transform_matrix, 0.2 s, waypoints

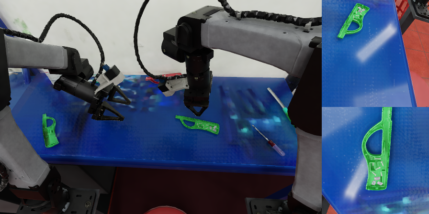R 272 -78 120, -4 -17 -99, 98 -19 0, 69. L 254 154 106, -18 -87 -46, -94 2 33, 86. Camera -79 7 555, 61 6 -79, 6 -100 -3
right matrix: 0.191 0.981 -0.036 0.272 0.967 -0.194 -0.167 -0.078 -0.171 -0.003 -0.985 0.120; gripper: 0.069
left matrix: 0.280 -0.944 -0.176 0.254 -0.493 0.016 -0.870 0.154 0.824 0.331 -0.461 0.106; gripper: 0.086

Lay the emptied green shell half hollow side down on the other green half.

right matrix: 0.191 0.981 -0.036 0.272 0.964 -0.195 -0.180 -0.077 -0.183 -0.001 -0.983 0.115; gripper: 0.068
left matrix: 0.295 -0.939 -0.178 0.253 -0.492 0.011 -0.871 0.155 0.819 0.344 -0.458 0.106
